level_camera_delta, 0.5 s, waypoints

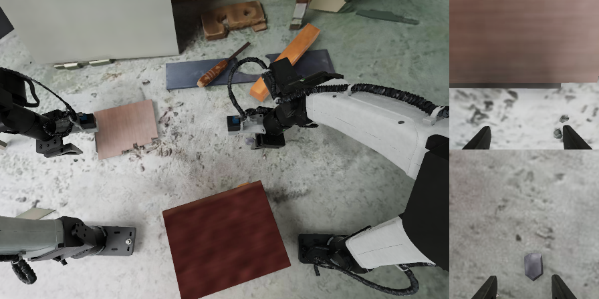R 74 553 184, -40 91 -9, -8 6 100, 48. L -430 557 181, 12 99 0, 27 -3 -96, 65. Camera 597, -1 96 27, 100 1 0

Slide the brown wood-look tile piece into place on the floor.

R499532506505509501499 L501522507502500501501
